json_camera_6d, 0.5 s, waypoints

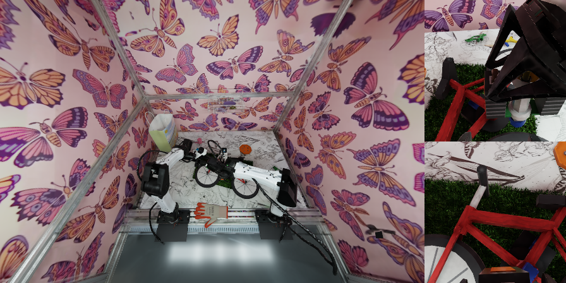R 72 147 787, 9 -7 99, 99 5 -9, 51. L -18 129 783, 96 25 8, -15 76 -63, 41. Camera 883, -2 -64 -77
{"right": {"position": [0.072, 0.147, 0.787], "rotation": [0.043, -0.996, -0.072, 0.995, 0.049, -0.087], "gripper": 0.051}, "left": {"position": [-0.018, 0.129, 0.783], "rotation": [0.224, -0.596, -0.771, -0.145, 0.762, -0.631], "gripper": 0.041}}

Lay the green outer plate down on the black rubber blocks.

{"right": {"position": [0.088, 0.128, 0.749], "rotation": [0.044, -0.998, -0.041, 0.991, 0.049, -0.123], "gripper": 0.052}, "left": {"position": [-0.018, 0.129, 0.783], "rotation": [0.222, -0.597, -0.771, -0.146, 0.762, -0.631], "gripper": 0.040}}
